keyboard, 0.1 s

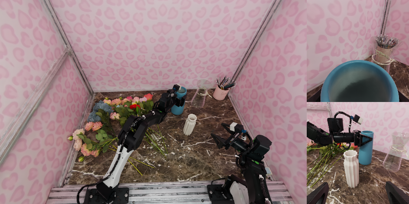R 334 672 356, -64 9 77, 77 0 64, 91. L 175 693 645, 67 4 74, 74 0 -67, 77. Camera 876, -1 77 63, 100 1 0

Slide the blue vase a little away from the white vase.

L> x23
